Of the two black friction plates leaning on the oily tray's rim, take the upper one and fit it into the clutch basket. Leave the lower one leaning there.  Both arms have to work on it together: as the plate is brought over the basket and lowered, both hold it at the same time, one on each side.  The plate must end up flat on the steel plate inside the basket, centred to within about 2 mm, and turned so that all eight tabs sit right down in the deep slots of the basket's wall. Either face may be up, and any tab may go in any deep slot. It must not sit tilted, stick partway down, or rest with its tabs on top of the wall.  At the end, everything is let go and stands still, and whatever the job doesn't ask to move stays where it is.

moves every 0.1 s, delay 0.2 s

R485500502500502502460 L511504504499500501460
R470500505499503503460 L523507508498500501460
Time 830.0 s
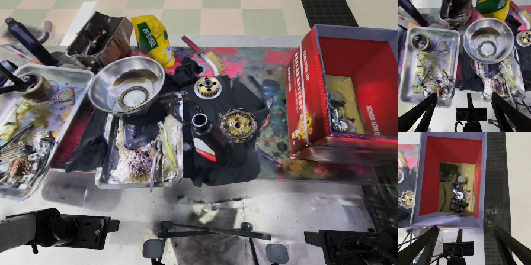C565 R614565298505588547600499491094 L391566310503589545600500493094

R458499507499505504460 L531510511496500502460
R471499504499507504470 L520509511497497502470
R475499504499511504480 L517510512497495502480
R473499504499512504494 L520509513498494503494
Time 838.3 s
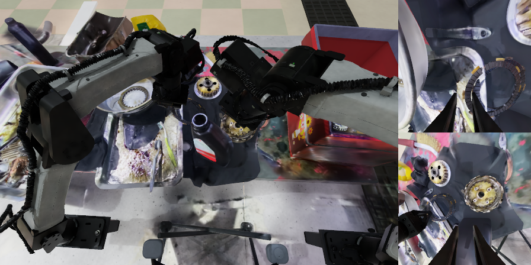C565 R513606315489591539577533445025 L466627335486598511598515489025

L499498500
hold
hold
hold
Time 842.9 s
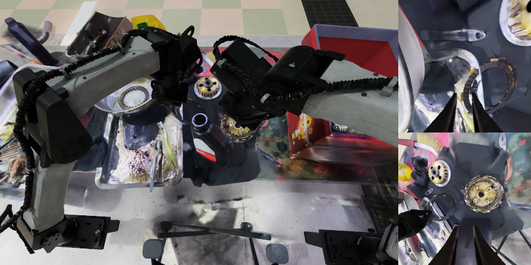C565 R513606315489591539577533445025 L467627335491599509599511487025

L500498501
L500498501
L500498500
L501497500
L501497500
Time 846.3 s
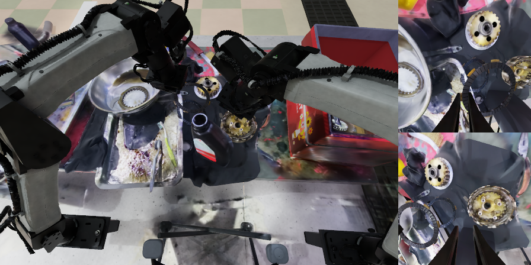C565 R512614324487593535583529453025 L473612338514598516595492469013

R496503515502496503500 L528521511500507492500
R497503516502497502500 L528519512500506492500
R497503515502497502500 L527520511500506492500
R496502514502497503500 L527521510500506492500
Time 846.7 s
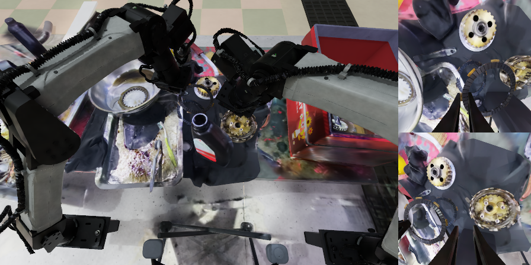C565 R512614326486593535585530456025 L476614340517598514593489465013

R497501513502497503500 L526523508499506493500
R498501513502497503500 L526522509500506493500
R498500513502497503500 L524521508500506494500
R498500512502498502500 L520520506499505494500
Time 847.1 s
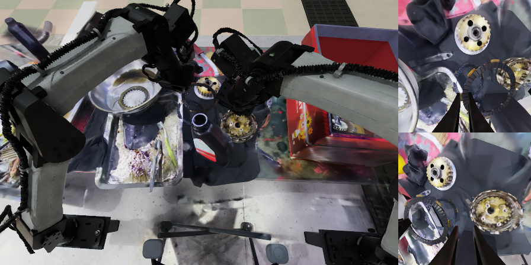C565 R511615327485593534585529457025 L478615341520597514592486463013

R497500511503498502500 L519518506499504495500
R497500510502498502500 L518518506499504495500
R498500509502499502500 L517519506500504495500
R498500509502499502500 L514518503499503496500
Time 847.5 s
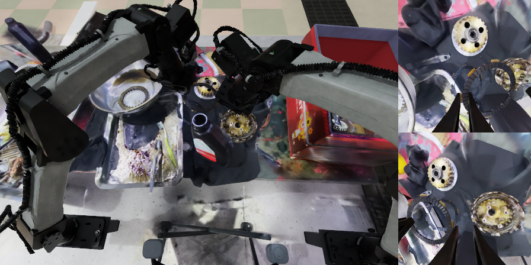C565 R511615328485593534586530458025 L480615342522597514591485462013

R499500508502499502500 L510513502500502497500
R499500506 L505509500
R499500503 L501507499
L499504499
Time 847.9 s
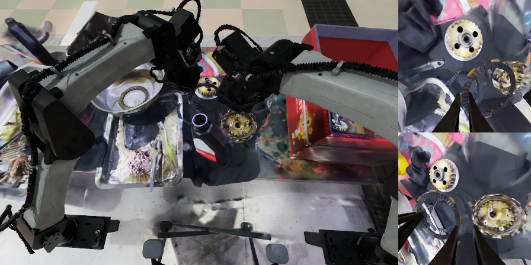C565 R511615330483592535586531459025 L484618343526596513589481459013

R500502499 L498502499
R501502498 L498502499
R501502498 L498501499
R501502498
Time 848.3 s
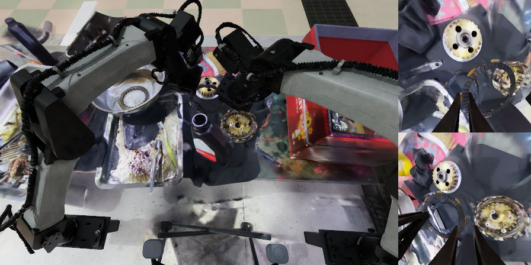C565 R510615331482591536585533460025 L484620343527595513589481459013

R501502498
R501502498
R501502498
R501502498
R498506498500500502500
R495509498501500503500
R492508498502500505500
R489500501503500507500
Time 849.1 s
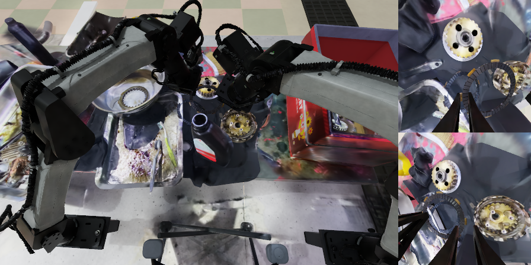C565 R511617330482592536586532459025 L484620343527596513589481459013

R488495504504500508500
R488491503504500508500
R489492503504500507500 L501498499
R490492504503501506500 L503497499
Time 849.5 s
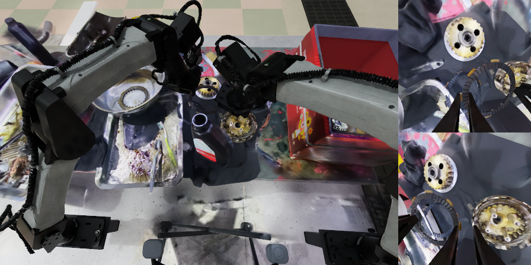C565 R510622330481592535585533460025 L483620343525596513590483459013

R491491503503501505500 L504496499
R492490503503501505500 L504496498
R493491502502501504500 L503496499
R494491501502501504500 L503497499
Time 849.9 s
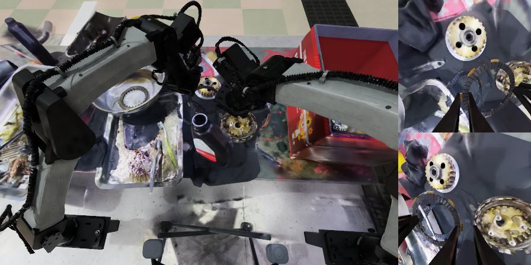C565 R509623331479591536585535460025 L483621343524596513590483459013

R494491501502501504500 L503497500
R494491501502501504500 L502497500
R495492500502501503500 L502497500
R496493499 L500497501
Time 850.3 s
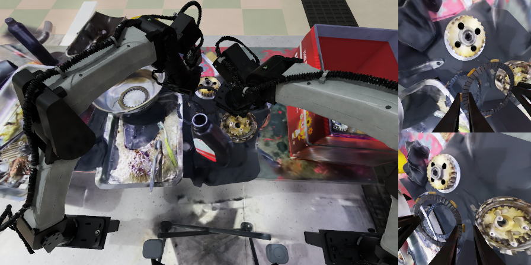C565 R509622331478590537584537461025 L484621343525596512589482459013

R498493498 L498498504
R499493498 L497498504502499502500
R500493499 L497498504502499502500
R501493500 L497498504502499502500
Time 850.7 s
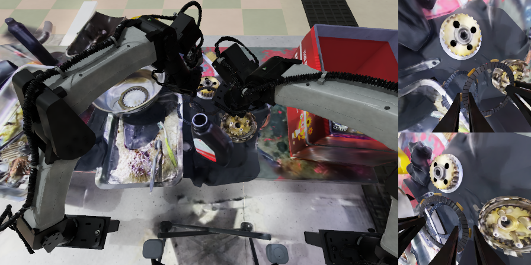C565 R507622331477590538583538460025 L485621342528596510589479459013

R501494500 L497500503
R501494500 L497501502
R502496500 L497501501
L497502500
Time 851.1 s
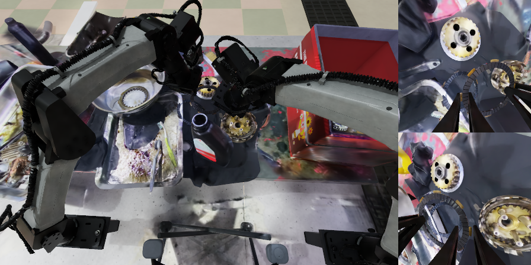C565 R507621331476589538583539460025 L485620342528595512589479459013

L497503499
R502502500 L498503498
R502502500 L498503498
R502502500 L499503499
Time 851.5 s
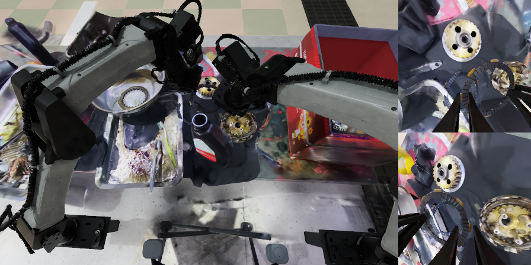C565 R507620331476589539583540461025 L485619343527595513589480459013

R501502500 L499503499
L499502499
L500502499
L500502500
L500502500
L500502500
L500502500
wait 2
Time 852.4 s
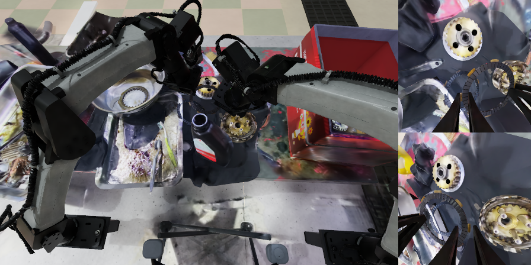C565 R507620331476589538583539460025 L484619343526596512589481459013

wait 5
R501501501500500502500
R503501503500501503500
R502501502500501503500
R501501502500500503500
R500498502501500504500
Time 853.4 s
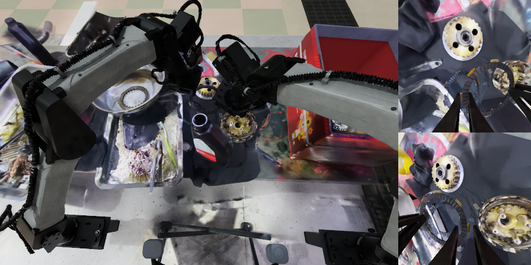C565 R508621331477589538583539460025 L484620343526596512589481459013

R499498503501500504500
R499497503501500504500
R499495503501500504500
R499495502501500504500
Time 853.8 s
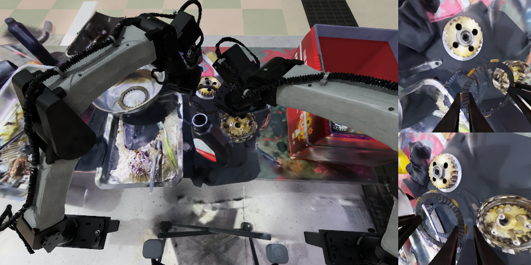C565 R508622330477590538583538460025 L484620343526596512589481459013

R499495502501500503500
R499495502
R498496501
hold
